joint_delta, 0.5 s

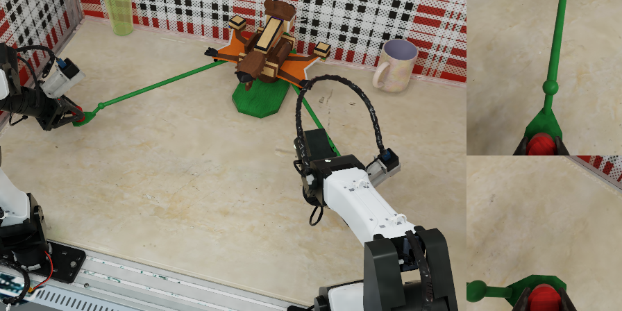R joints 28 63 38 -47 43 68, 237 -310 115, 52 -50 -69, -72 -70 -4, 24. L joints 28 78 47 -36 42 57, 301 338 113, 57 -46 -68, -62 -78 1, 24. Camera -397 -216 952, 62 17 -77, 27 -96 0

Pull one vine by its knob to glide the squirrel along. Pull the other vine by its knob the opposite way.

R478504359731465478497 L520587393710580504497
